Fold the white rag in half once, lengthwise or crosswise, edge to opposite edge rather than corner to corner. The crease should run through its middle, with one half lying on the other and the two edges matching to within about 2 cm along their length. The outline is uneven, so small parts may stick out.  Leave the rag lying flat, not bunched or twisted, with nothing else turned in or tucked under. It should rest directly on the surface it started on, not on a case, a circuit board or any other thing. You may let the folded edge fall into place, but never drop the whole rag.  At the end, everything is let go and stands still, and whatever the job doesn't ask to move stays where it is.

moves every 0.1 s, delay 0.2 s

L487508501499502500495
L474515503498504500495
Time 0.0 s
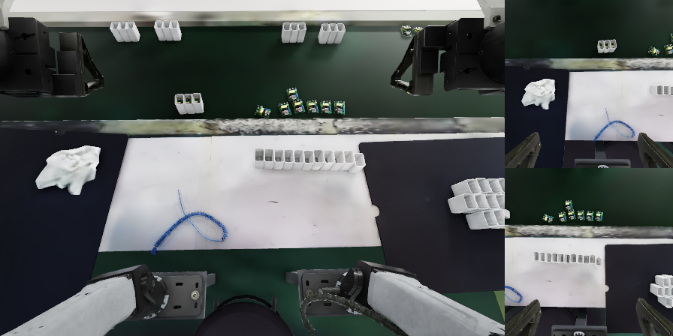C568 R561563312496589545600502504093 L441563310499589546600501501093

L475516503498504500500
L477519506498508500491
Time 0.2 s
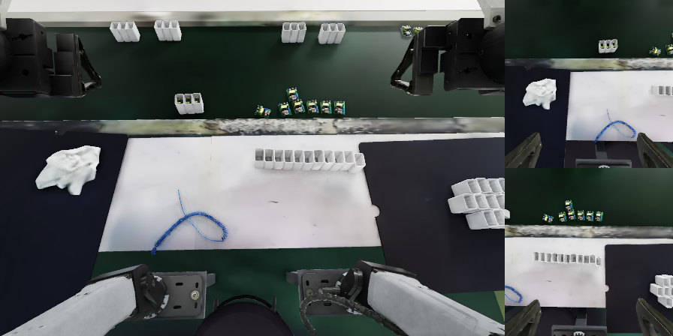C568 R561563312496589545600502504093 L438563310498589546600501502091

L478520507499511500491
L472523508499511499495
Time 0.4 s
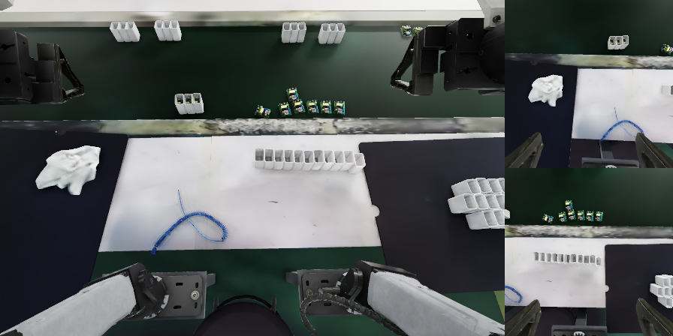C568 R561563312496589545600502504093 L432567310497590544600502503087

L478518507499509499500
L480519508499511499492
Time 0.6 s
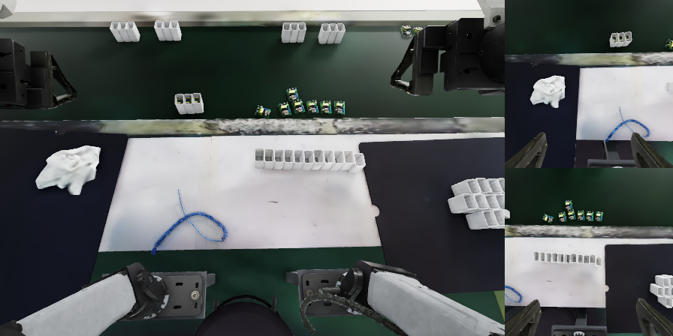C568 R561563312496589545600502504093 L428570311498591542600502500081

L479520507500511499492
L474525507499511499500
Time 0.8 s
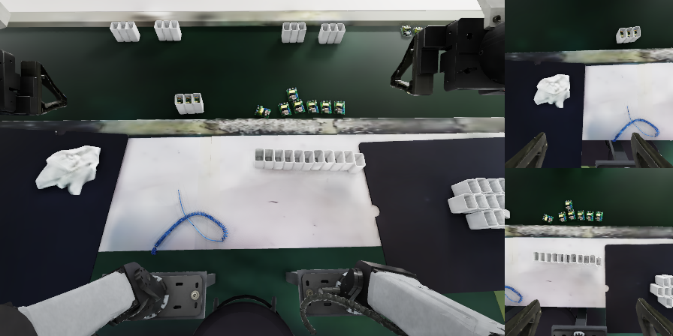C568 R561563312496589545600502504093 L422573311499591540600502498079

L480521506499509498500
L481522507500510499492
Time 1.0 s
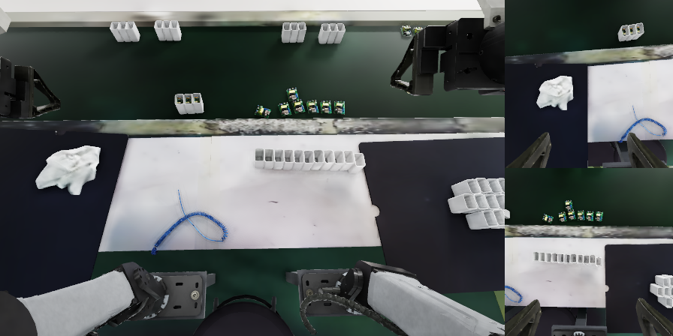C568 R561563312496589545600502504093 L418577312500592540600503494074

L480523507500510499492
L474527506499510498495
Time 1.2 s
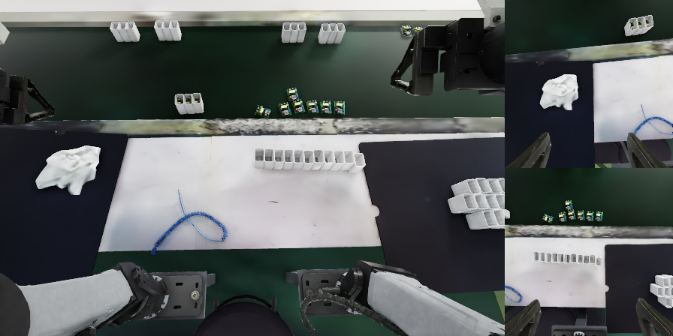C568 R561563312496589545600502504093 L414581312501593538600502492072

L481522506499508498500
L482524506500509498492
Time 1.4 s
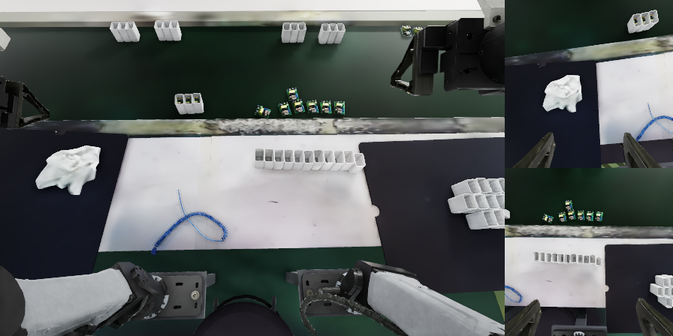C568 R561563312496589545600502504093 L410584313502593537599503489066

L481523506500509499492
L476529506500510498495
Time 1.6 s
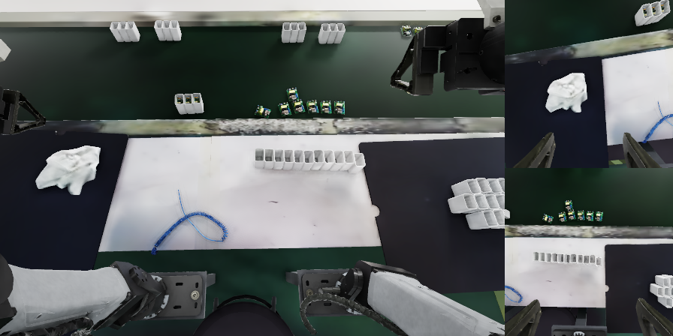C568 R561563312496589545600502504093 L405589313503594535599502486064

L482525504499508497500
L483525505500508498492
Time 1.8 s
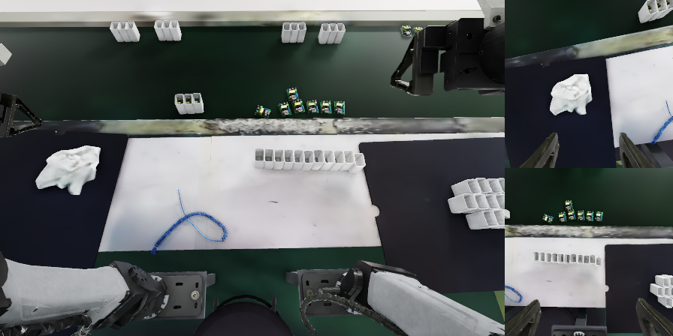C568 R561563312496589545600502504093 L401592314503594534598503483059

L482524506500508498492
L478529506500509498495
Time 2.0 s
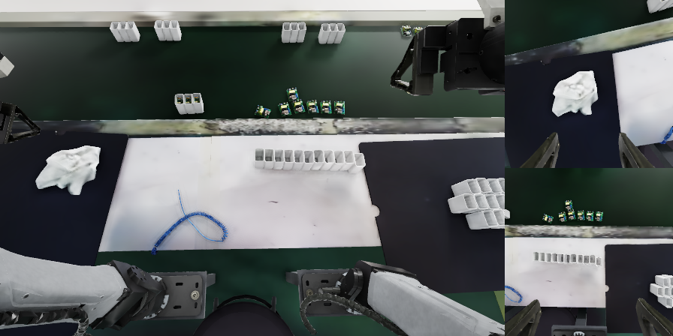C568 R561563312496589545600502504093 L397597314505595532598502480057

L482525505500507498500
L482523506500507499492
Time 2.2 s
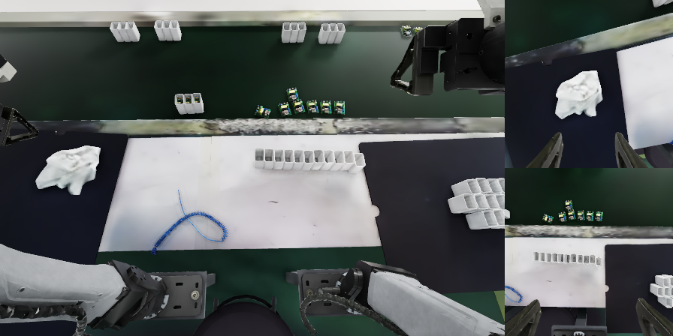C568 R561563312496589545600502504093 L394601314506595531597502477051

L481522508501508500492
L477528507500508499495
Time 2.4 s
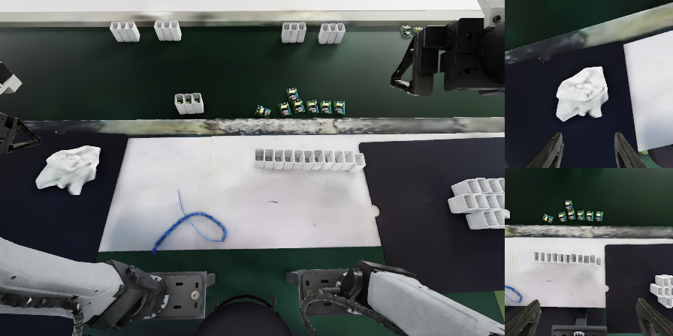C568 R561563312496589545600502504093 L390607314508596528597500475049

L482524505500506498500
L483525504500507499500
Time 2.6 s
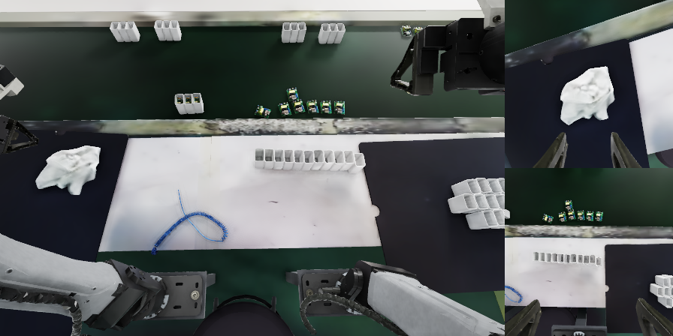C568 R561563312496589545600502504093 L387611316508596528596501471043

L483526505500507500500
L481530506499508500500
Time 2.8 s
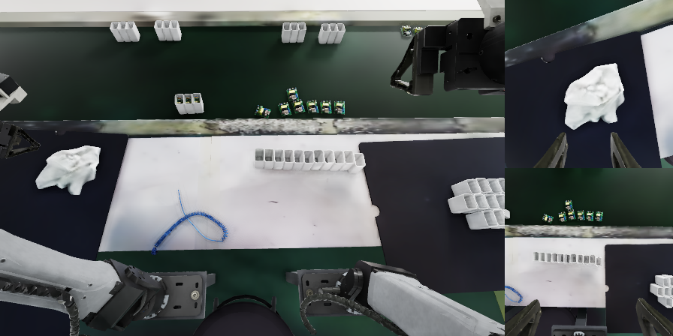C568 R561563312496589545600502504093 L383616316509596527595500469043

L484527503499506499500
L488524502499505499500
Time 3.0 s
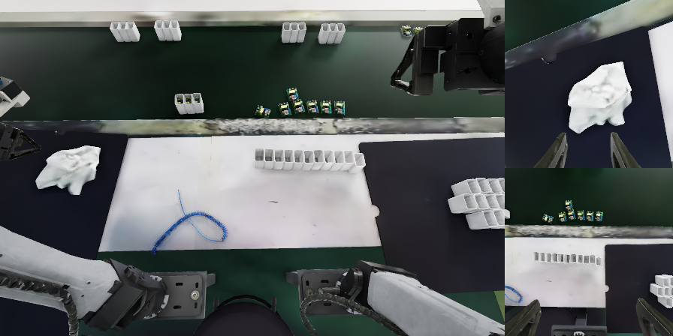C568 R561563312496589545600502504093 L381620317509596526594500466043

L491519501499505500500
L492518502499505500500
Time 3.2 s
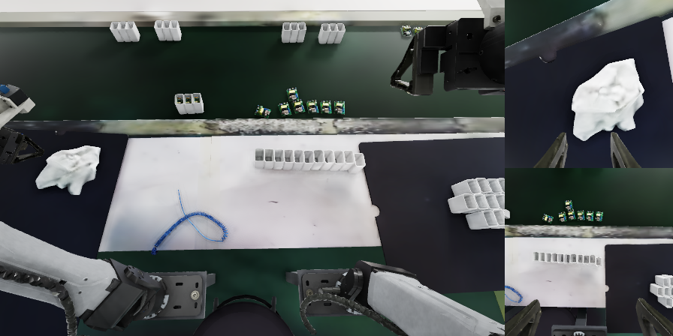C568 R561563312496589545600502504093 L378626317510596525593499464043

L493517501499504499500
L494516500499503499500
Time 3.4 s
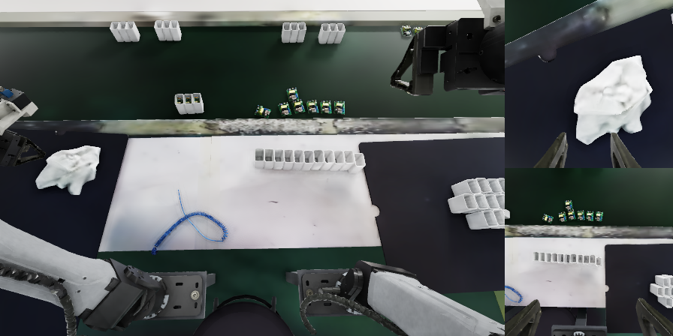C568 R561563312496589545600502504093 L377629317510596524592500462043

L495512499499502499500
L496510499499502499500
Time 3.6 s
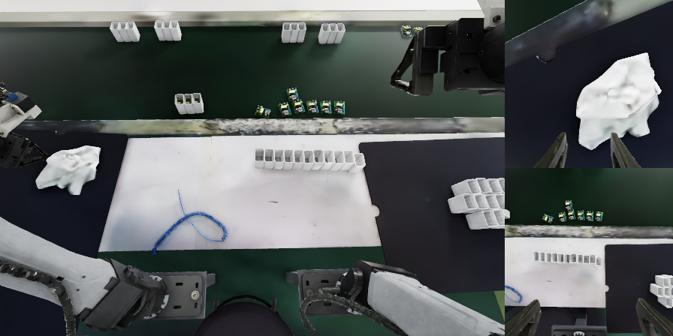C568 R561563312496589545600502504093 L376632318510597523592500460043

L498510500499502498500
L498510499499502498500
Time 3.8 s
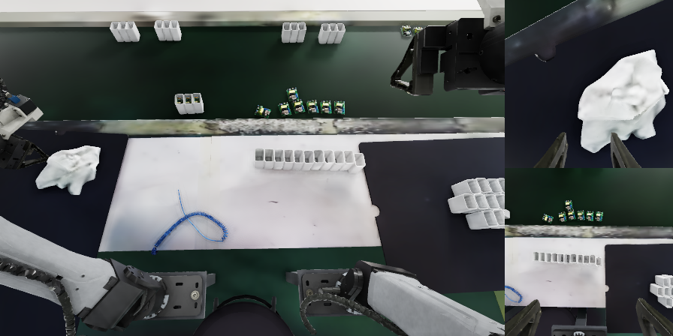C568 R561563312496589545600502504093 L375633318510597523591500460043

L498511499499502498500
L499508499499502498500
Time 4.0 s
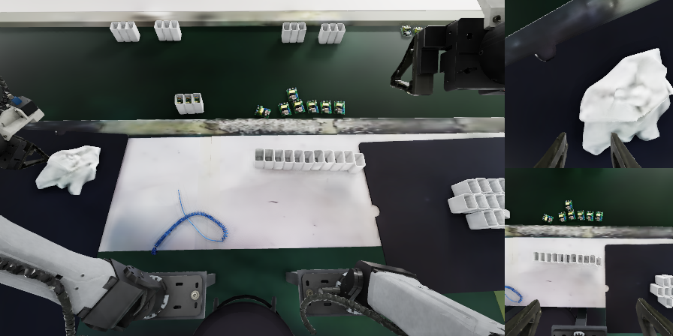C568 R561563312496589545600502504093 L374635318510597523591501459043

L500505499499501497500
L500503499
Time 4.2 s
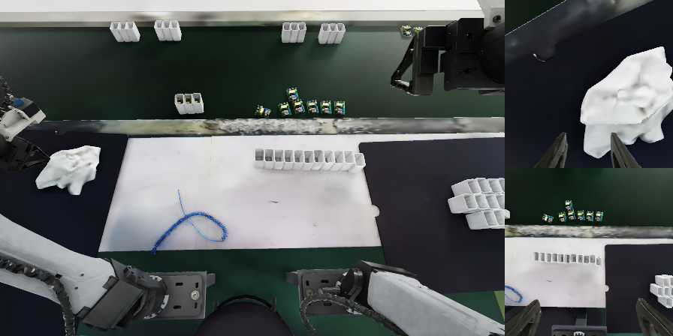C568 R561563312496589545600502504093 L374636318510597523591501458043

L501502498
L503502497499501497500
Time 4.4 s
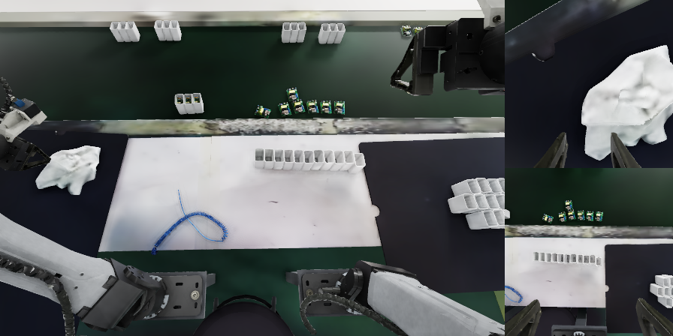C568 R561563312496589545600502504093 L374636318510597523591501458043

L503503497499501497500
L504503497499501497500
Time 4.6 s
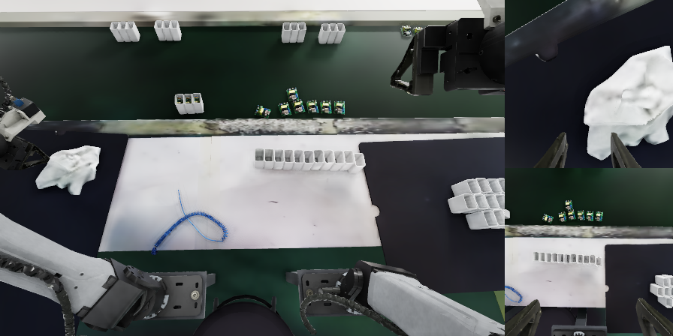C568 R561563312496589545600502504093 L373636318509597523591501458043

L504502498499500497500
L504500499
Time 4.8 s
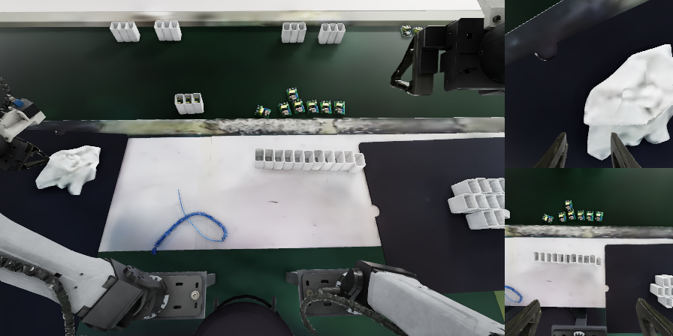C568 R561563312496589545600502504093 L373637318510597522590501457043

L503499500
L502499501
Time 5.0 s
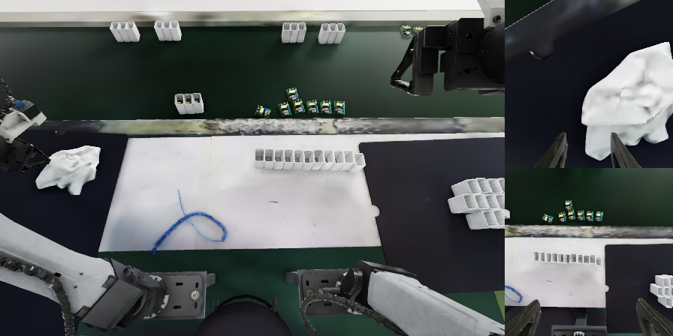C568 R561563312496589545600502504093 L373637317511597522590499457043

hold
hold
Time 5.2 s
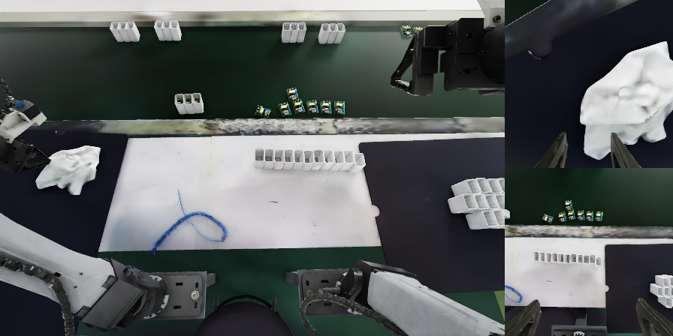C568 R561563312496589545600502504093 L374637317512597521590498457043

hold
L499506500
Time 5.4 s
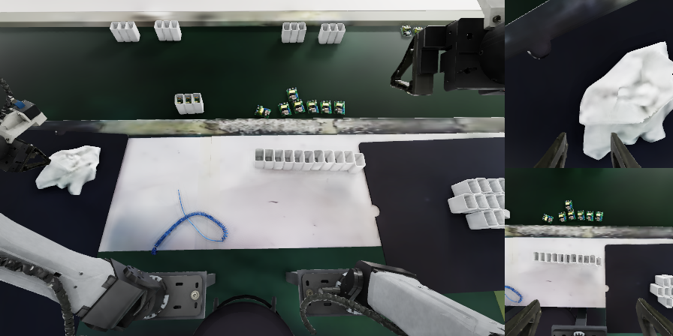C568 R561563312496589545600502504093 L374637317512597521590498457043

L497511499500501500500
L496515498
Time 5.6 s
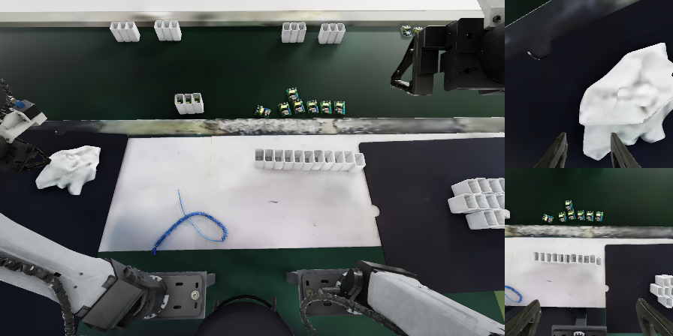C568 R561563312496589545600502504093 L374637317512597521590498457043

L495515498
L495513499
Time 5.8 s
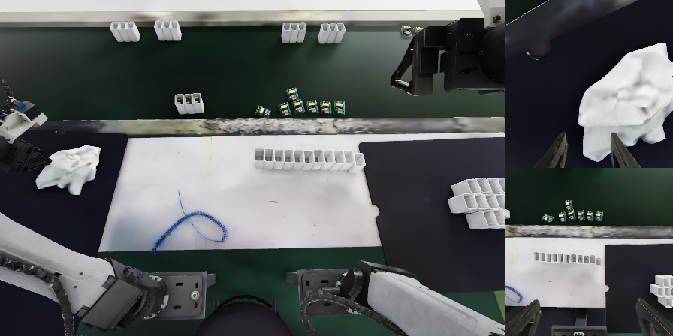C568 R561563312496589545600502504093 L374638317513597521590497457043

L496511499
L497512499
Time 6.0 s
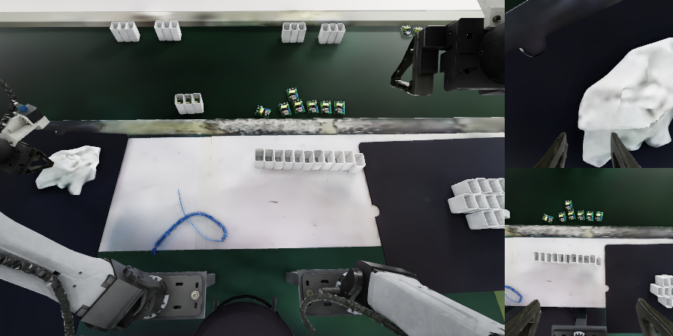C568 R561563312496589545600502504093 L373640317513597521590497457043

L499514499
L500515498
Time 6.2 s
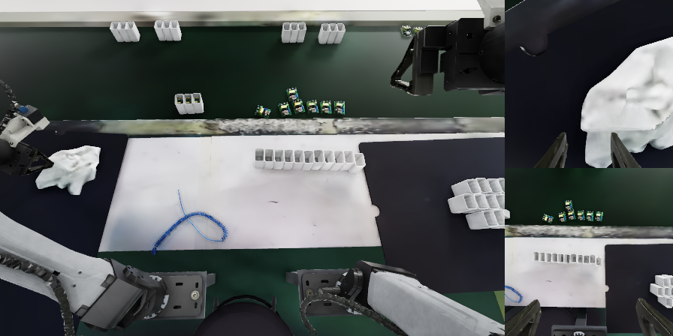C568 R561563312496589545600502504093 L373641317513597521590498457043

L501513498500501500490
L501509498500501500490
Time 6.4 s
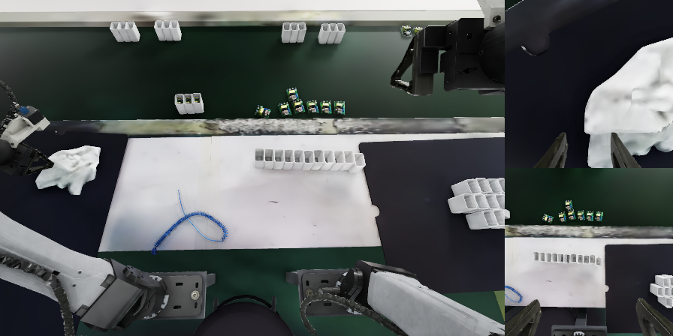C568 R561563312496589545600502504093 L372642317512597522590498457043

L501507498500501500494
L501506498
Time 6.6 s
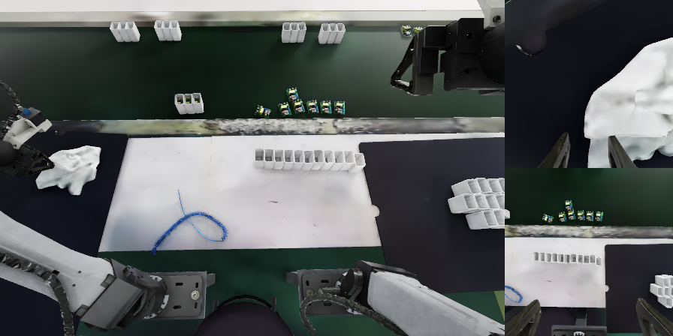C568 R561563312496589545600502504093 L372643317512597521590498457036

L501506497
L501506497
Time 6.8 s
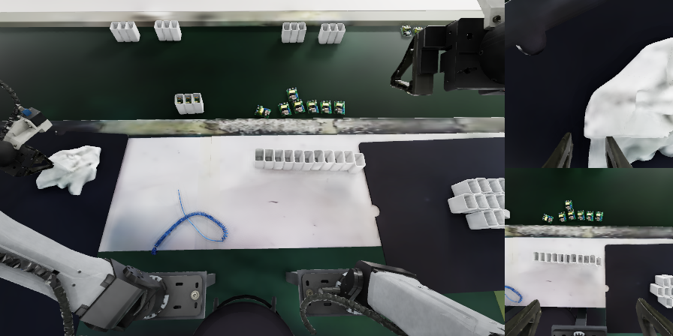C568 R561563312496589545600502504093 L372644317512597521590498456033

L501505498500501500490
L501504499500501500490
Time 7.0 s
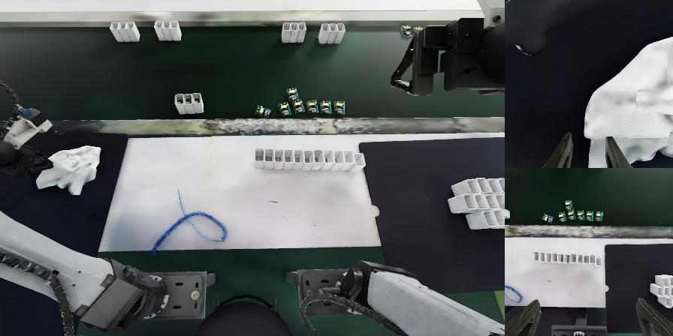C568 R561563312496589545600502504093 L372644317512597522590498456033

L501502500500500500494
hold
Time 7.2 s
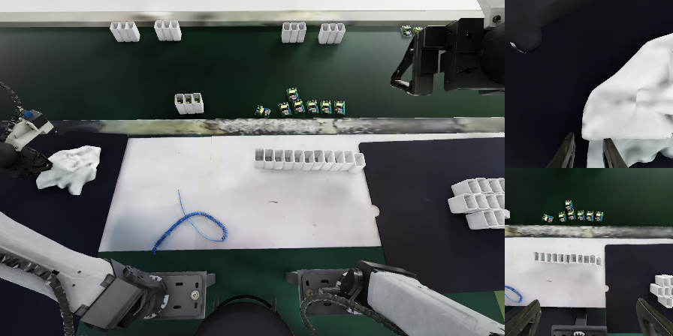C568 R561563312496589545600502504093 L372645316513597521590498456026

hold
hold
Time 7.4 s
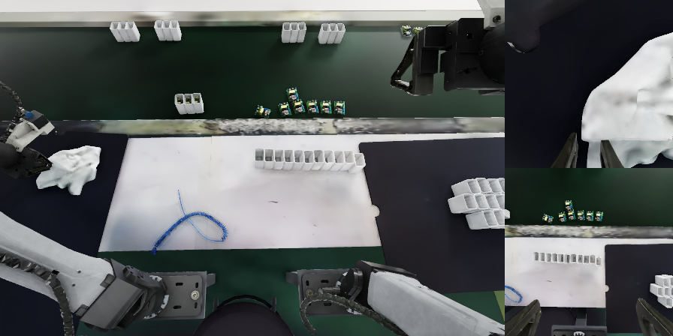C568 R561563312496589545600502504093 L372645316513597521590498456023

L500499500500500500477
L500499500500500500477
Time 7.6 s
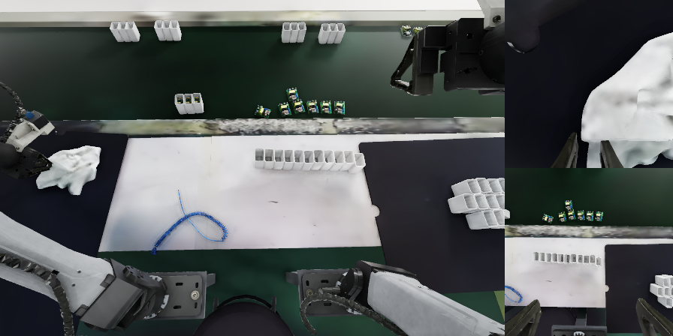C568 R561563312496589545600502504093 L372645316512597521590498456023

L500499500500500500493
L501499500500500500493
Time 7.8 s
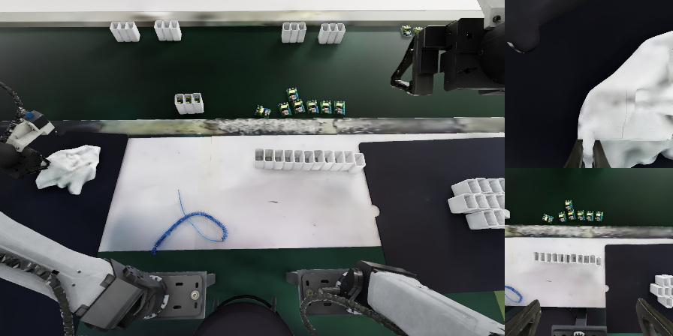C568 R561563312496589545600502504093 L372645316512597521590498456008

L501499500500500500493
hold
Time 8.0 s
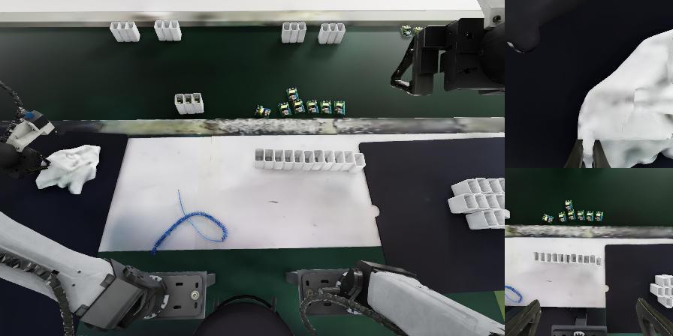C568 R561563312496589545600502504093 L372645316513597521590498456008

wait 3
L500489500501500502493
L499480501502500503493
L501470500503500507493
L502460499505500510493
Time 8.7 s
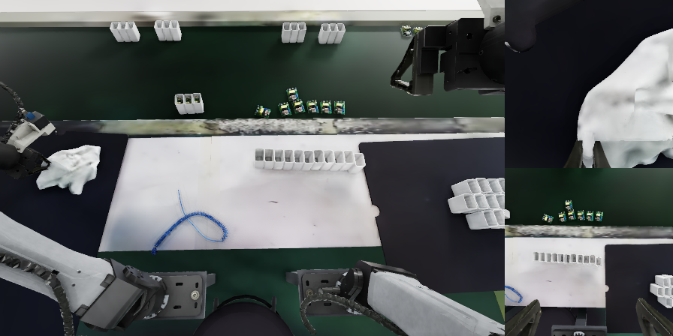C568 R561563312496589545600502504093 L373646316513597521590497456008

L506456497507500515493
L507457497509500518493
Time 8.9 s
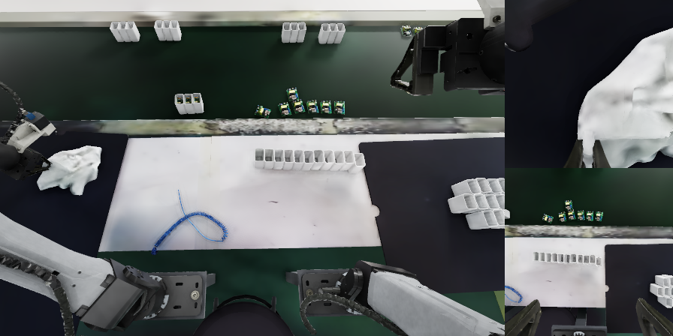C568 R561563312496589545600502504093 L374644315513597521590498456008

L510465496510499522493
L510471497511499525493
